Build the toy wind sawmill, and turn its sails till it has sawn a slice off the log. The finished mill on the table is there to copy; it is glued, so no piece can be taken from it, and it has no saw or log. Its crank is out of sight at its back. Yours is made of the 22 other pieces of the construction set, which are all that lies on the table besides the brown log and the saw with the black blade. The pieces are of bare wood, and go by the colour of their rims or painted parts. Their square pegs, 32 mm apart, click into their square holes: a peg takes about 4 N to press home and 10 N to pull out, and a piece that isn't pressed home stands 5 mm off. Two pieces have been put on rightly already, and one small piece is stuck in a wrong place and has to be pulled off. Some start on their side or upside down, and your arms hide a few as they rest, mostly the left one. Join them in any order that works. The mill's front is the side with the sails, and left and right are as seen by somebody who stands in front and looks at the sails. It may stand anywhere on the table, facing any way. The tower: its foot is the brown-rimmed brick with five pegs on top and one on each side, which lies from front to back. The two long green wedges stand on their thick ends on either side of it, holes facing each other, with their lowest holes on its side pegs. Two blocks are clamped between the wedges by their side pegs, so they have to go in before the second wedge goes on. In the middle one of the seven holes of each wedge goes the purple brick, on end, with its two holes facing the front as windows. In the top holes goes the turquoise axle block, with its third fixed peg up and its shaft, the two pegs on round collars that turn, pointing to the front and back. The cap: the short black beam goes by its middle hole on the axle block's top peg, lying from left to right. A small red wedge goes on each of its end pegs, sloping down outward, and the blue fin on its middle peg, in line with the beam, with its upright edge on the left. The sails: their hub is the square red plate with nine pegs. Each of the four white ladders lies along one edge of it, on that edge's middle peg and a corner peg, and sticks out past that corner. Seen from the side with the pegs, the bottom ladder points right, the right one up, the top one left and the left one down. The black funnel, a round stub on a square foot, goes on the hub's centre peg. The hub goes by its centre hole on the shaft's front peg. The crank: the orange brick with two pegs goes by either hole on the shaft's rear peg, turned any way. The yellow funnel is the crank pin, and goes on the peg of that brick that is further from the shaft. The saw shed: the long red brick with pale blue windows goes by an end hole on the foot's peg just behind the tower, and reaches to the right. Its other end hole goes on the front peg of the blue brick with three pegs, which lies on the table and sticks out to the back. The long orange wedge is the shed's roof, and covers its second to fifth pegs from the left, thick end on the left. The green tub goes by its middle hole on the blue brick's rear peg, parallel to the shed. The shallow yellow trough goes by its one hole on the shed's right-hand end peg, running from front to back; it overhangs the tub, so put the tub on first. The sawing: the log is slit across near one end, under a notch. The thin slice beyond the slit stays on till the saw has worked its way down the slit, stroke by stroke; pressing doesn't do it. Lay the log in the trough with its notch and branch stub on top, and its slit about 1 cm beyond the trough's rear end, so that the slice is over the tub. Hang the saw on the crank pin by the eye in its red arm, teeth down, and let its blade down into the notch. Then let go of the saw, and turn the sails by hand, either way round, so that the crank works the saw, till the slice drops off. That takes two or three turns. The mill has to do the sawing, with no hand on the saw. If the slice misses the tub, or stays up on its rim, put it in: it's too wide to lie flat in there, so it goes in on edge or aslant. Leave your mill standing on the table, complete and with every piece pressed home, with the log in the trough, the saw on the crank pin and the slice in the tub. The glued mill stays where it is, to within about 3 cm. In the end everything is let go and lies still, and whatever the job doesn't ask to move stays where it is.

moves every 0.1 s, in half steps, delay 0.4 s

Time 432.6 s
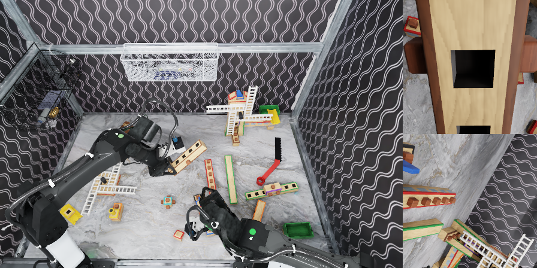C552 R506684327471550582451419532062 L474679349559581504531482407032

L520532441474524505490
L517524444476522506490
L514520448476518504490
L510514455479514503490
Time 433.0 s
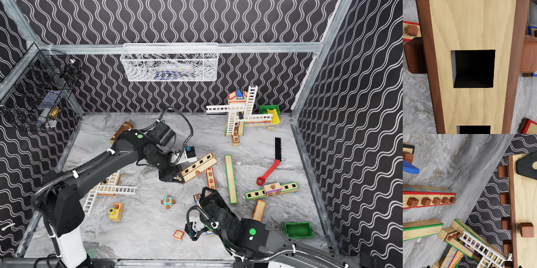C552 R506684327471550582451419532062 L480687346555583490520475405032

L505512458479512503490
L503512459480512505490
L505512458478512504490
L506514456478512504490
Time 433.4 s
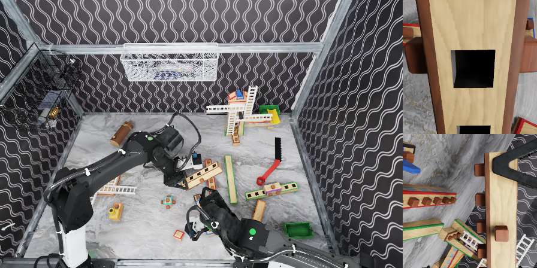C552 R506685327471550582451419532062 L484692341551584481512470405032

L506514456478512504490
L503510459480512505490
L499506465481510503490
L496502468482508504490
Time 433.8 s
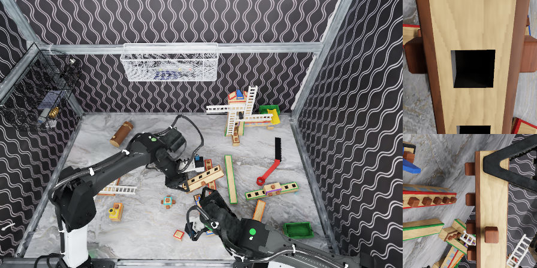C552 R506685327471550582451419532062 L485694340550584478510469405032

L496500470482506504490
L496500470483506502490
L496500470483506502490
L495502472485504502490
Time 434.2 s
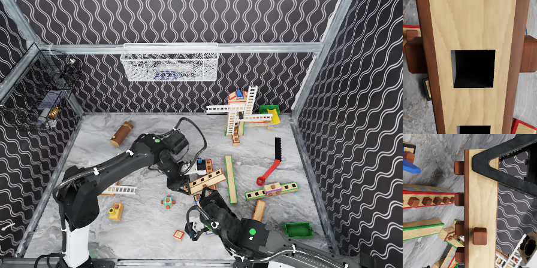C552 R506685327471550582451419532062 L486695338549584475507467406032

L496502478487502503490
L498500485493502502490
L498500493
hold
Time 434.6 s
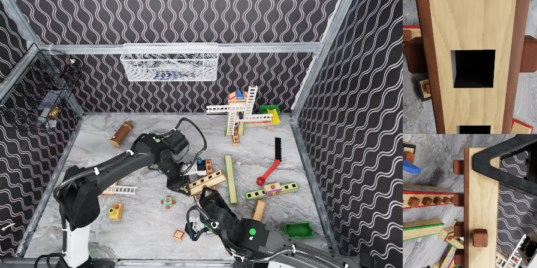C552 R506685327471550582451419532062 L486695336548583471506464407032

hold
hold
hold
R498502501
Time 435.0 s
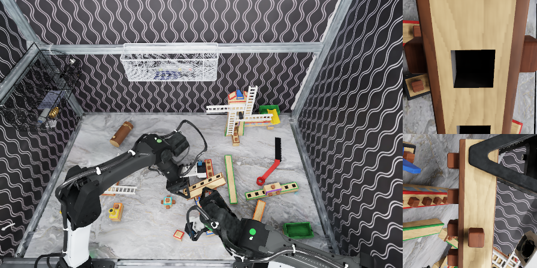C552 R506685327471550582451419532062 L486695334547582467505460408032

R495504505499500502500
R494504509
R491504510500500506500
R487502511502498507500
R483502510502496509500
R480502511502496509500
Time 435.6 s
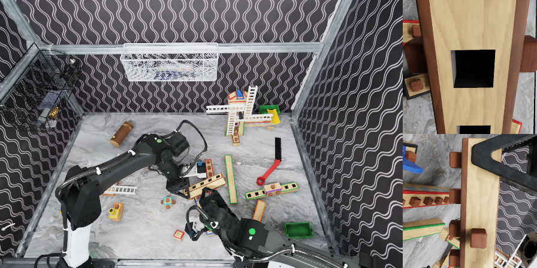C552 R506686327472551582450420533062 L486695334547582467505460408032

R480498511502496509500
R480498513502494509500
R482498514502494507500
R482498514502494507500
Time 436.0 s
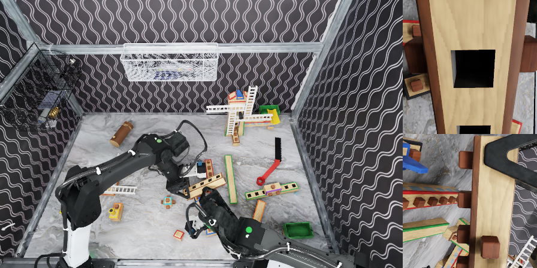C552 R507688329474552582449421534062 L486695334547582467505460408032

R480498511502494507500
R477500515502494507500
R478502519502496507500
R479498515502496507500
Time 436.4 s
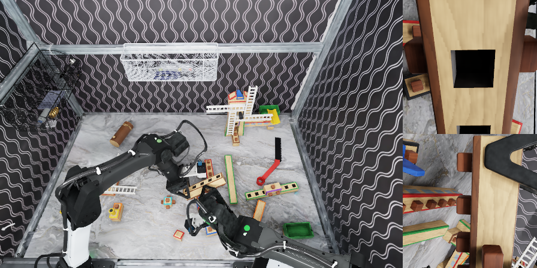C552 R506689331474551582450420534062 L486695334547582467505460408032

R480496513502494507500
R480494513502494507500
R482498514502494507500
R482500512500496506500
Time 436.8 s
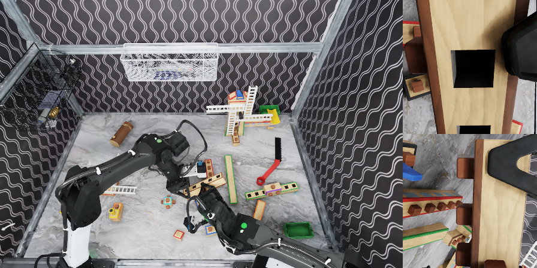C552 R505691333474551582450420534062 L486695334547582467505460408032

R482500512502496507500
R483498510502496507500
R485496510502496507500
R486494507502494507500
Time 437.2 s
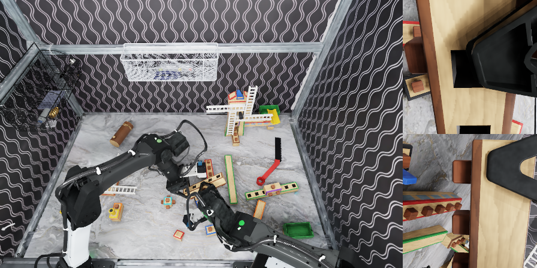C552 R504692336474552582450420534062 L486695334547582467505460408032

R486492505502494507500
R485492500503494505500
R485492500501496504500
R487492501501496504500
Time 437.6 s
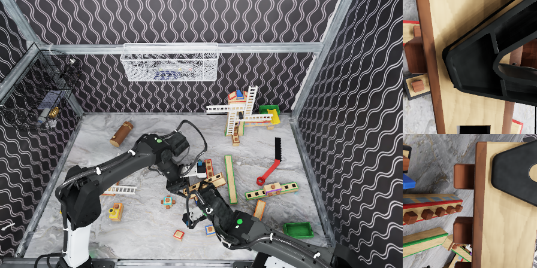C552 R504694337474552582450420535062 L486695334547582467505461408032

R487494501
R490492499
R492492500
R496494501
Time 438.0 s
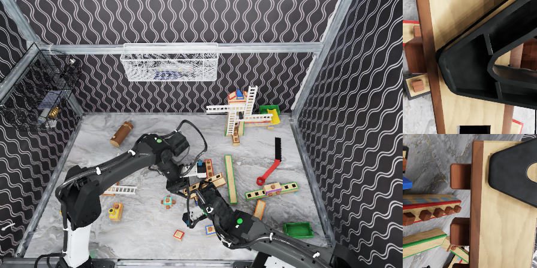C552 R504694337473551582451420534062 L486695334547582467505461408032

R498494501
R499494502
R499494502
R499494502
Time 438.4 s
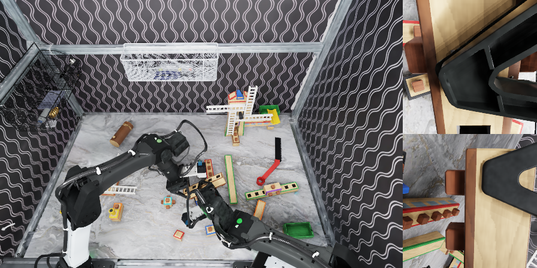C552 R503693338472551581451419534062 L486695334547582467505461408032

R498494501
R498494501
R499496502
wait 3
R501500498500500500460
R500500500500500500460
R500500500500500500460
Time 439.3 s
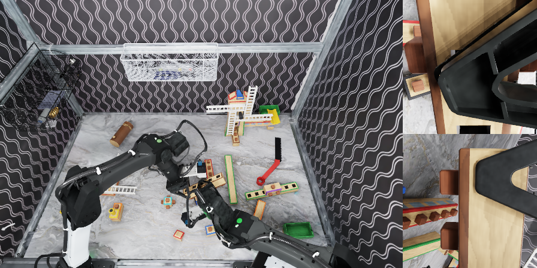C552 R502693338471551581452419533062 L486695334547582467505461408032

R502500501500500500460
R501500498500500500460
R501500498500500500460
hold
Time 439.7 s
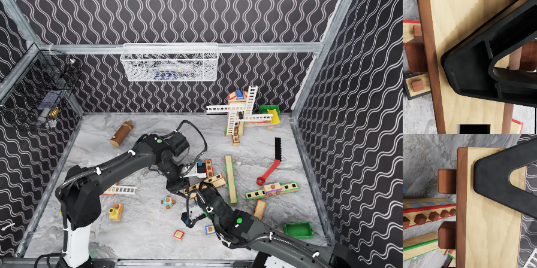C552 R502693338471550581452419533043 L486695334547582467505461408032

hold
hold
hold
L500500500498500499515
L500498500498500499515
L501500498500500500514
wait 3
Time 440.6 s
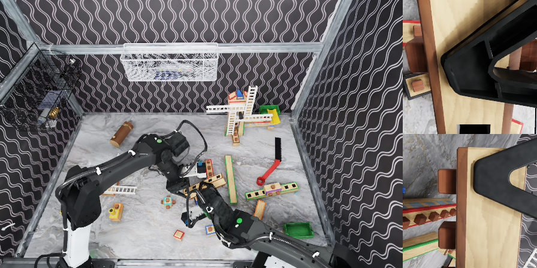C552 R502693338471551581452419533043 L486695334547582467505461408038

L496494501
L493490502
L491486504
L491480504
L490476508
L489470510500500500500
L489468511
L487468511
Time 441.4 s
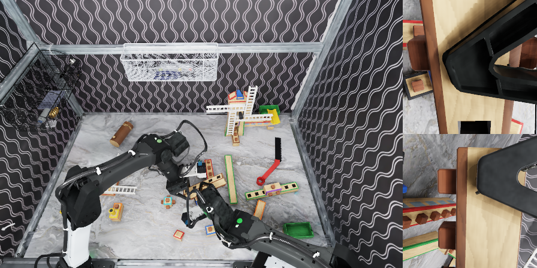C552 R503693338471551581451419533043 L486695334547582467505460408045

L483472508
L482474506
L483468510
L482462514
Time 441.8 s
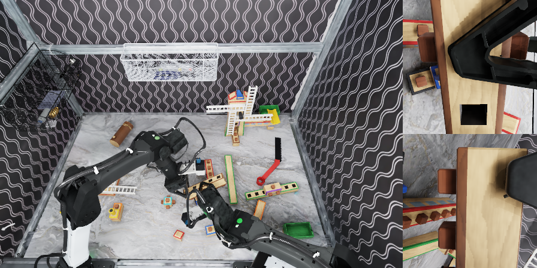C552 R503693338471551581451419533043 L485692335547582468505461408045

L486470513
L490486506
L494502498
L497504497
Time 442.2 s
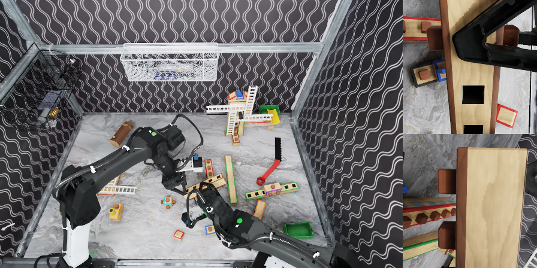C552 R503693338471551581451419533043 L483690336547582467506460408045

hold
hold
L501504502
L501504502
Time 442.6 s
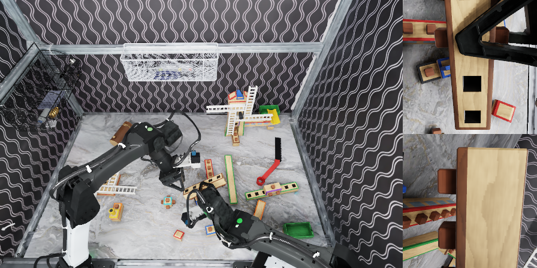C552 R502693338471551581451419533043 L481685338548582469505462408045

L499504502
hold
hold
hold
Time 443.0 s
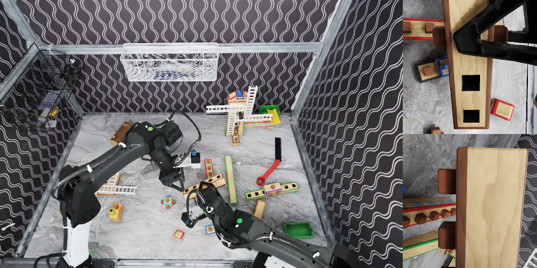C552 R502693338471550581452419533043 L481685338547582468505461408045

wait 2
R519500505497506503490
R537500508492512506490
R561502510487520509490 L500500500
R577508508480526511490
R584516502476528512490
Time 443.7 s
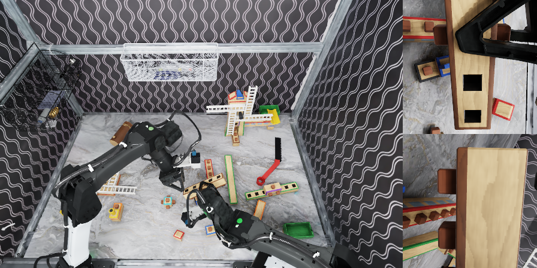C552 R502693338471550581452419533043 L481686338547582467505460408045

R585518498472530513490
R558518493477520510490
R556514490476520514490 L501500498
R558508491475524516490
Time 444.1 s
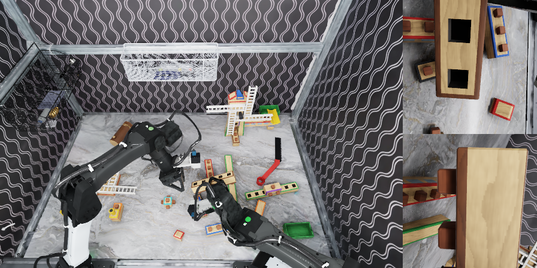C552 R512690341479550584463417541043 L481686338547582467505460408045

R572502492474532520490
R574500493473536522490
R567504489471534523490
R564508486471534523490
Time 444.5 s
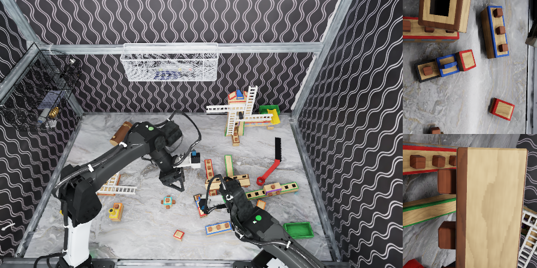C552 R524692341489557581476419553043 L481686338547582467505460408045

R560508485471534523490
R556510486470532525490
R553510487470534525490
R550510491472534528490
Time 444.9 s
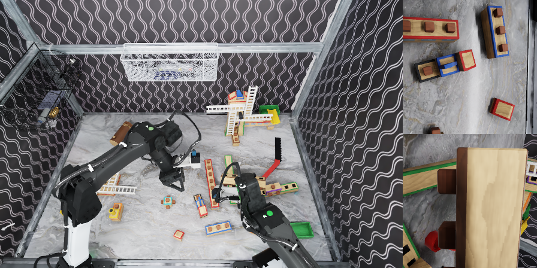C552 R537691342501564577498423564043 L481686338547582467505460408045

R550508493472534528490
R551508495474534528490
R550510499473534530490 L501498498
R548512500475534531490
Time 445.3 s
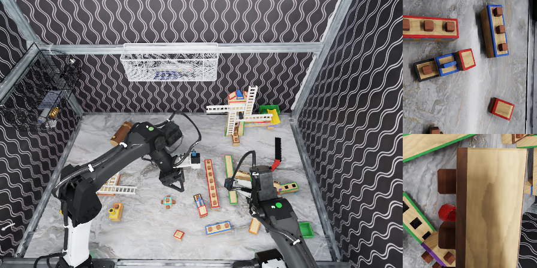C552 R549690342511572569520430569043 L481686338546582467505460409045

R549514503475534531490
R551514503477534533490 L502494501
R553516502479534534490 L502496501
R554518500481536534490 L502496501
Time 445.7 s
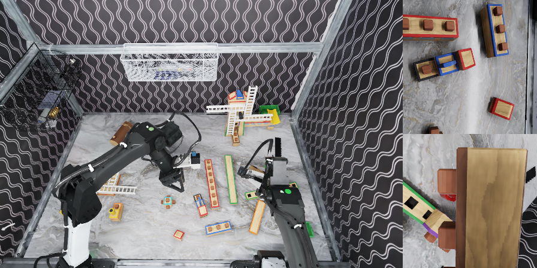C552 R558690343517578560541439568043 L481686338546582466505460409045

R552520497480536536490 L501496502
R551522497482536537490 L500496500
R551524495484536537490 L500496500
R550526493486536538490 L502496501
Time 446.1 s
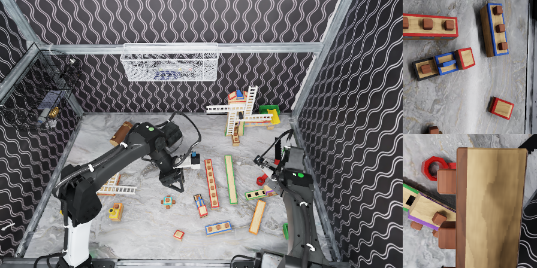C552 R571691345519586547564453560043 L481687338546582466505459409045

R548528490485536540490 L500496500
R548530490487536540490
R536534497489536541490 L500496500
R525538500490534539490
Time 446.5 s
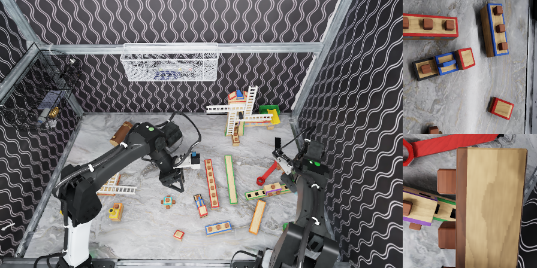C552 R584694347518591538582465546043 L481687338546582466506459409045

R482538522493522533490
R446538537495512526490
R442526530497504520490
R455534521498500516490
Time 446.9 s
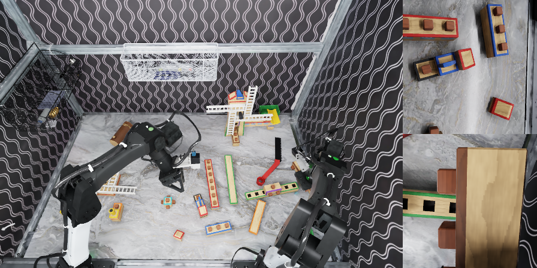C552 R595697348513594531593478528043 L481686338546582467505460409045

R476550504496502514490
R485550494494502513490 L520506511502498499500
R482544489492500514490 L539512523505494495500
R482528491493500512490 L565518536508490492500
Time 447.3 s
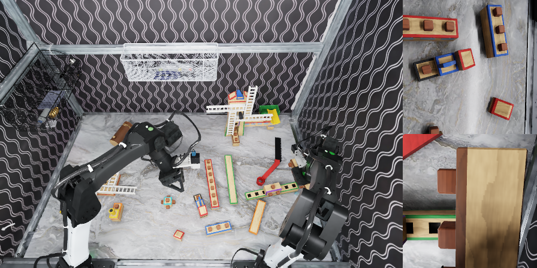C552 R592701353509595530596484521043 L481686338547582467505460409045

R482522491493498511490 L583526545511488489500
R480522489493498512490 L585536547509488490500
R481522487491498512490 L588544549507486489500
R481522487493498512490 L592544551507484489500
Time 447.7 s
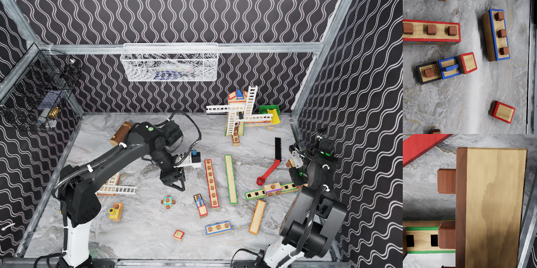C552 R592704354509595530597485520043 L482686338548582468506461408045

R483518487493498511490 L596540553507484488500
R487510488494498507490 L601540550509484484500
R493502494 L601540548509484484500
R497500497 L602542546509484484500
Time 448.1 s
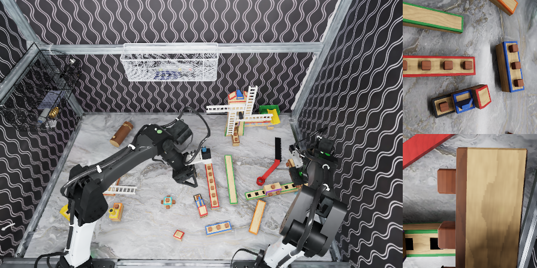C552 R591705355508595530597486520043 L494687343555580476509466407045

L606540545507484481500
L607542543508482479500
L605542542508482479500
L606540539507482475500
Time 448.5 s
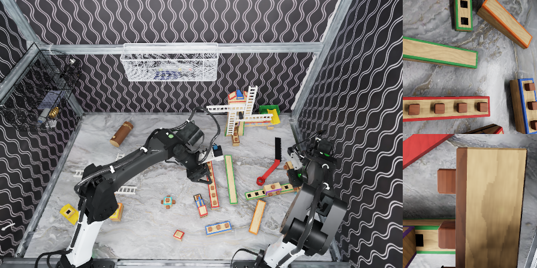C552 R590707353504596527597490520043 L507691348562576482513467406045

L609540535507482473500
L609538533505482472500
L609542525503484472500
L608544521502484469500
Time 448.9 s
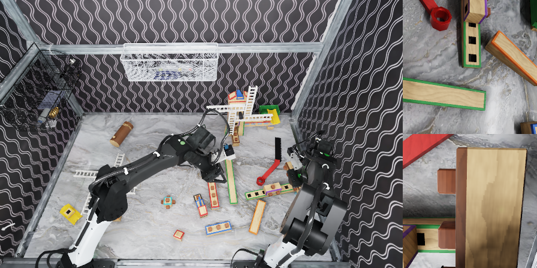C552 R589707353504596527597491520043 L521695351570570487515467407045

L601540519502484469500
L575528520504488476500
L566524518504488478500
L558520516504488478500
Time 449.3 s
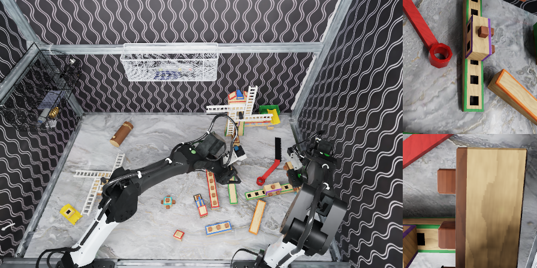C552 R589707353504596527597491520043 L535700352579561491517465408045

L558520514504490478500
L553526510505492481500
L544534508504492486500
L537532510503492488500
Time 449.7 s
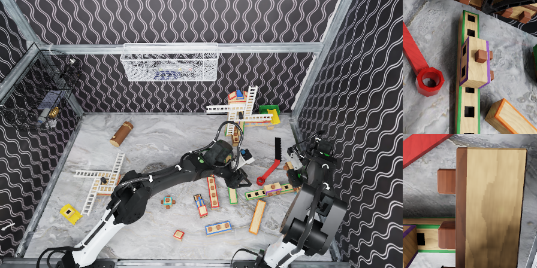C552 R589707353504596527597491520043 L544703351585553494517462409045

L532528511503492488500
L531528508503494488500
L531534506503494490500
L530540504503494490500
